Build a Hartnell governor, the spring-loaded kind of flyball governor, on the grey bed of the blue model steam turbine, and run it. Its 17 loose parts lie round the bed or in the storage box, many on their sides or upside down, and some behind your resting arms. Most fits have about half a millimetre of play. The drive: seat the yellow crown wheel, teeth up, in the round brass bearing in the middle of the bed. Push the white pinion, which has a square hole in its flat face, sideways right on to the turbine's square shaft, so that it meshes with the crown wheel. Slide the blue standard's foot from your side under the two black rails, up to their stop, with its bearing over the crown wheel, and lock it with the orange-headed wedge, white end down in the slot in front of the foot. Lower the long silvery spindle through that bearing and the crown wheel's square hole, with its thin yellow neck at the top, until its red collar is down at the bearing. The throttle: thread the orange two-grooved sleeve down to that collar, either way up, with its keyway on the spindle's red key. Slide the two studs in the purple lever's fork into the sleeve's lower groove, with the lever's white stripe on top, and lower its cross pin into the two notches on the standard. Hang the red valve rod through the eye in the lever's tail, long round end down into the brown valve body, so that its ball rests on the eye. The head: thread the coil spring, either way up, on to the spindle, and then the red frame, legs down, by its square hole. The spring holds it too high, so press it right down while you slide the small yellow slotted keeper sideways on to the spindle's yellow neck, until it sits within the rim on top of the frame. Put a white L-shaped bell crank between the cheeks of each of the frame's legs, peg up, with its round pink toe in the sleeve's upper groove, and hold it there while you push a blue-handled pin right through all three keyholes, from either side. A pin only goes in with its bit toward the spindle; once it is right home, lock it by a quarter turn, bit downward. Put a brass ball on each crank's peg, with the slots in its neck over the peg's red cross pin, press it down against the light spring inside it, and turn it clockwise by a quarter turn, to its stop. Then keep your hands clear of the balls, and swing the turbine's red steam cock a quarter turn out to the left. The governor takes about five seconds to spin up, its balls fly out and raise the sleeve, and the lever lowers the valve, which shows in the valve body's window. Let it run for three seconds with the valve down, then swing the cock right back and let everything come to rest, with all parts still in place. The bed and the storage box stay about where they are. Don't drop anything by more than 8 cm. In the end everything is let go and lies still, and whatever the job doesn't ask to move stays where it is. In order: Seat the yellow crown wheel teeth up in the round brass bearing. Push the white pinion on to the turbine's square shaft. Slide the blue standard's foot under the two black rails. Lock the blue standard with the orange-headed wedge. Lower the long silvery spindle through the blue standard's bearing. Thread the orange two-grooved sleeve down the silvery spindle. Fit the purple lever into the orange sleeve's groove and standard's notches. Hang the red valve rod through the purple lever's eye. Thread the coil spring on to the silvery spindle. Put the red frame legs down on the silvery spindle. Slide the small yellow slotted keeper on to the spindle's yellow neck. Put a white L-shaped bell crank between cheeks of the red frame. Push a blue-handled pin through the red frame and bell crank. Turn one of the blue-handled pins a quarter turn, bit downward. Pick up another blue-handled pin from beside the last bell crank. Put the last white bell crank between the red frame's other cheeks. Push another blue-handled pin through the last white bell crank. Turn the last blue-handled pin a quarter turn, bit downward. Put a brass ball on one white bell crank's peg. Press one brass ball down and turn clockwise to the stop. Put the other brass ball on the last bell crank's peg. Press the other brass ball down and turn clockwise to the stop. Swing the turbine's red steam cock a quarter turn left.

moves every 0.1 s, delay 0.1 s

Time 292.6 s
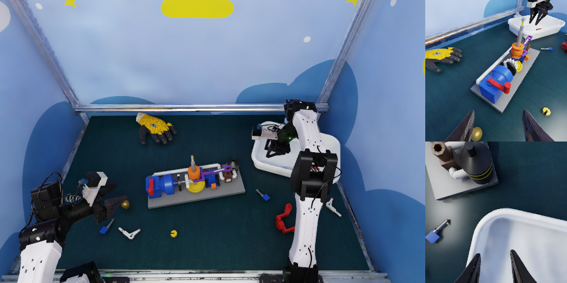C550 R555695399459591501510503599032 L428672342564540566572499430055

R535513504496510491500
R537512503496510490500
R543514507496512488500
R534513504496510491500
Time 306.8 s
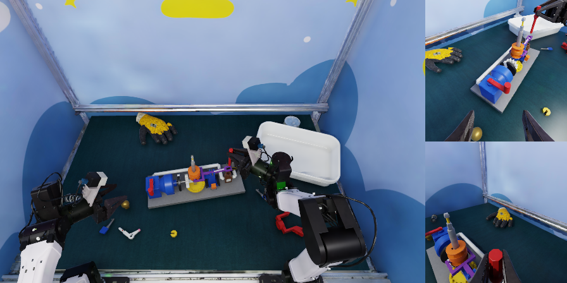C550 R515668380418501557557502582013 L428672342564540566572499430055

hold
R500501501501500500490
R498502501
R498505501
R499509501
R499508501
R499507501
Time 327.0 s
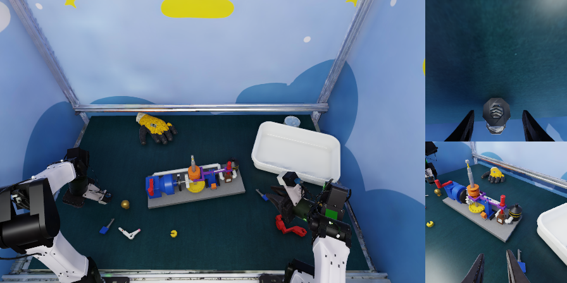C550 R545671343433536565569500572024 L374716355464593502487497401055

L497506503
L498505502
L499504502
L499504502
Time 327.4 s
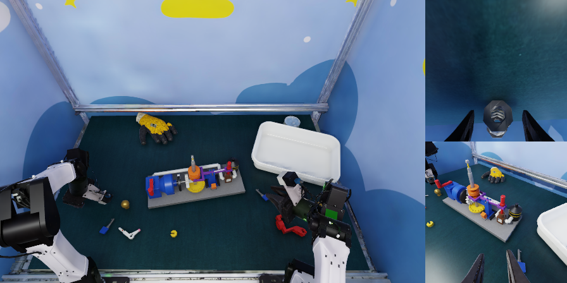C550 R545671343433536565569500572024 L373717355464593503487498401055

L500504501
L500504501
L500503500
hold
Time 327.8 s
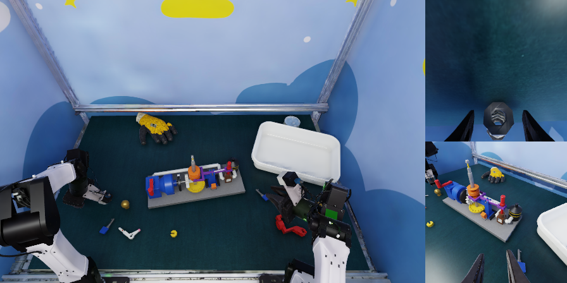C550 R545671343433536565569500572024 L373718355464593503487498401055

hold
hold
hold
L501500500500500499460
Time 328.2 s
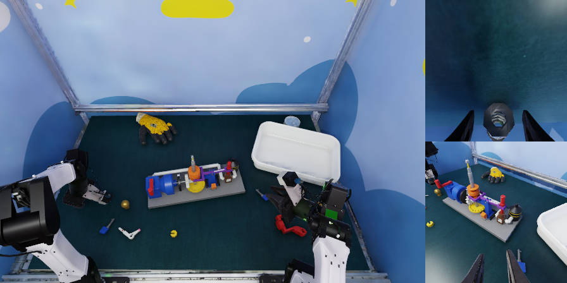C550 R545671343433536565569500572024 L372718355464593503487499401055

L501500500499499499460
L500500500499499500463
L500500500499500500470
L500499500499500500470
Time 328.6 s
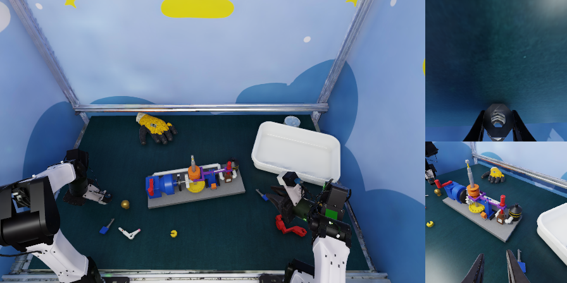C550 R545671343433536565569500572024 L373718355464593503487499401031

L500500500499500500470
hold
hold
hold
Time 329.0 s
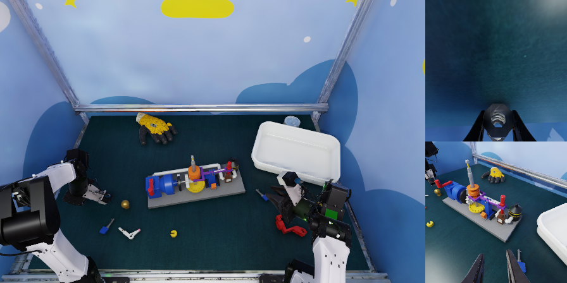C550 R545671343433536565569500572024 L372718355464593503487498401031

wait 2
L509483510504499496490
L517466520507498493490
L529456533512497488490
L539454539516496485490
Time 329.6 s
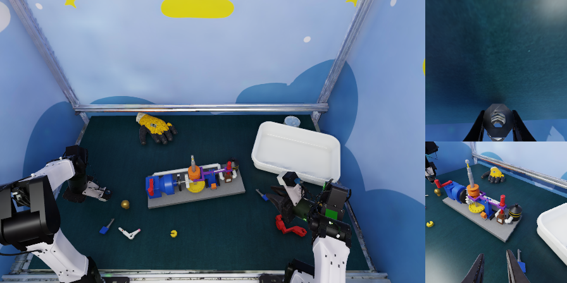C550 R545671343433537565569500572024 L374714359468595504488501401031

L544462533515496483490
L544467527514495482490
L540470524513495483490
L540469525513495483490
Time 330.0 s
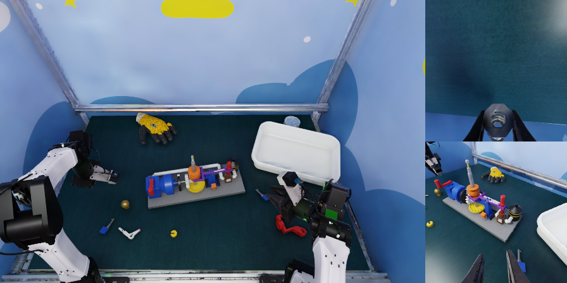C550 R545671343433537565569500572024 L386705369482597515492513401031

L541468526513496483490
L541468526513496484490
L542469525512497483490
L543469523511497482490
